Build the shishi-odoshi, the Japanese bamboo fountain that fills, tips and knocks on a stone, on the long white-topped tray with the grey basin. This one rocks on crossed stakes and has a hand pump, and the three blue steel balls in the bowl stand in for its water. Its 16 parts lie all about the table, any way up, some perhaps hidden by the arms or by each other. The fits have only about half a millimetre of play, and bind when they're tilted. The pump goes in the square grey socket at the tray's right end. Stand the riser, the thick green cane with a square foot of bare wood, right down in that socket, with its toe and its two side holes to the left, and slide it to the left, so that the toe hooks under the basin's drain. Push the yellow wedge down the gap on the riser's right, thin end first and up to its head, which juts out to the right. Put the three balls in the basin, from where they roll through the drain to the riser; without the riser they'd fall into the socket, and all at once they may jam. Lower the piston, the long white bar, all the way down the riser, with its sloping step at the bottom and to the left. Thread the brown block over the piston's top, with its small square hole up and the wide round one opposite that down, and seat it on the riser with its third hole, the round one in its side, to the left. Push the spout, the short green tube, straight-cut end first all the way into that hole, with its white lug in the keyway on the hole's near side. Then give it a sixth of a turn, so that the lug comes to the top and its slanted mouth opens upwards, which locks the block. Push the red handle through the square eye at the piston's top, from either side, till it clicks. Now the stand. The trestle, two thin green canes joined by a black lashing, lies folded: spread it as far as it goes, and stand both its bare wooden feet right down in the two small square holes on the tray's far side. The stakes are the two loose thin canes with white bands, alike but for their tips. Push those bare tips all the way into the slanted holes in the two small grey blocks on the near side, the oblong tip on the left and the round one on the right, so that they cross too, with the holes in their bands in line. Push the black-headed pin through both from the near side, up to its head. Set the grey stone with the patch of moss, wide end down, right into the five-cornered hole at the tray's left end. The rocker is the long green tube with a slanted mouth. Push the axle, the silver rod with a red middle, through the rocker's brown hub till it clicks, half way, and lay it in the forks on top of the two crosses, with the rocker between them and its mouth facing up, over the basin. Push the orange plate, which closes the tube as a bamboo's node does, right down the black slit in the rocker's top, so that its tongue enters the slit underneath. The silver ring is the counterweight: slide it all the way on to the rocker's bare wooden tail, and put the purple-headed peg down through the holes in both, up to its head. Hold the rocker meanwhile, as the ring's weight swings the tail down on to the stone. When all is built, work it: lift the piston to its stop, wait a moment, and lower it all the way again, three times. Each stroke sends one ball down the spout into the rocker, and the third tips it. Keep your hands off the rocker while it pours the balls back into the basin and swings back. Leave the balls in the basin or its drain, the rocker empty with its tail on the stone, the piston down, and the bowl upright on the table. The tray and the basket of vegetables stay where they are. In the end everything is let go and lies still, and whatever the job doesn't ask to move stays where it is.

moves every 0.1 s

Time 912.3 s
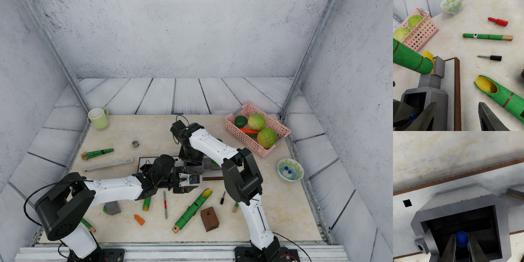C550 R495703373501598521598503482015 L501695348578556529503543410053

R498497504
R498496504
R499496504
R499496503
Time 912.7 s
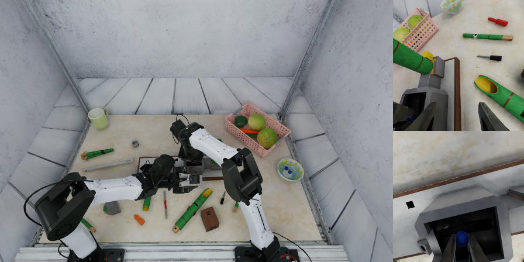C550 R494702374501598522598504481015 L501695348578556529503543410053

R500498502
hold
hold
hold
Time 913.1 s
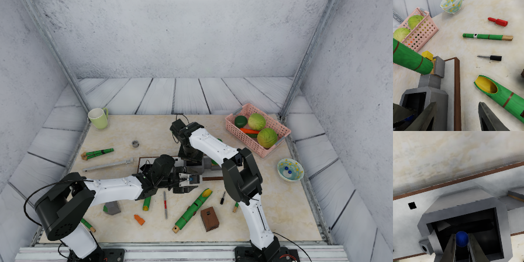C550 R494701374501597523598504481015 L501695348578556529503543410053

hold
R501500499500500500514
R501500499500500500512
R501500499500500500510
